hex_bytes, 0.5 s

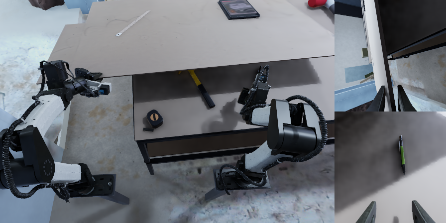R 374 778 512, 30 54 79, 93 0 -36, 48. L -283 657 513, 47 49 73, -11 86 -50, 17. Camera 844, -1 88 47, 100 1 0

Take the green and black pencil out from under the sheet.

800907BC179B7E68287D68067FF803800800800FFF
